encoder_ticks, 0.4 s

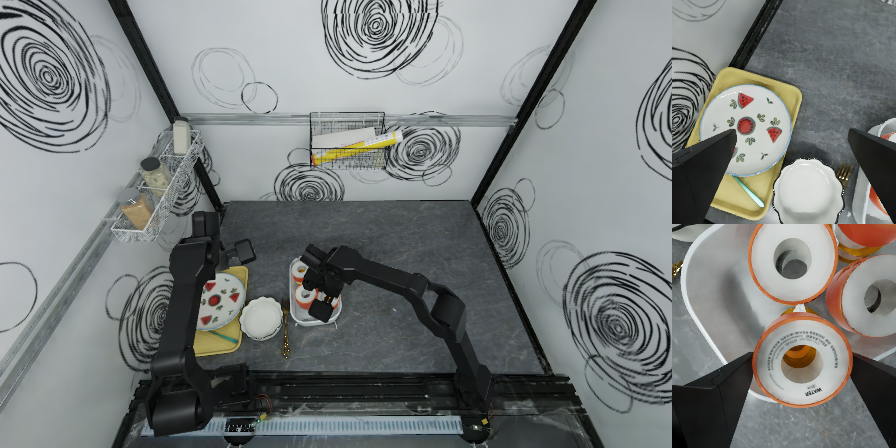R joints 56 123 104 -61 -2 -10, 251 77 93, 7 16 -98, 92 -40 0, 67. L joints 8 70 72 -61 -8 -14, 288 369 240, 48 21 -85, 41 -91 1, 85. Camera -123 58 896, 64 -1 -77, -1 -100 0
2687,3449,3235,1352,2026,1931,67,2137,2846,2868,1351,1953,1887,85

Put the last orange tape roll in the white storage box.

2685,3448,3213,1376,2020,1930,82,2137,2846,2868,1351,1953,1887,85
